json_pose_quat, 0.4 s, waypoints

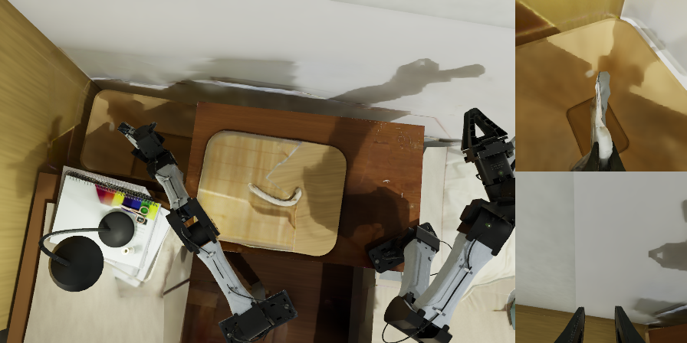R 238 -366 416, 99 -14 1, -2 -22 -98, 29. L 678 347 -147, 68 29 -68, 45 -89 7, 9. Camera 208 132 1248, 14 -7 -99, -43 -90 0
{"right": {"position": [0.238, -0.366, 0.416], "rotation": [0.406, -0.517, 0.476, -0.585], "gripper": 0.029}, "left": {"position": [0.678, 0.347, -0.147], "rotation": [0.062, -0.887, -0.229, -0.397], "gripper": 0.009}}

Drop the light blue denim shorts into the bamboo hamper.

{"right": {"rotation": [0.405, -0.517, 0.475, -0.585], "gripper": 0.030}, "left": {"position": [0.668, 0.346, -0.167], "rotation": [0.088, -0.895, -0.214, -0.382], "gripper": 0.000}}
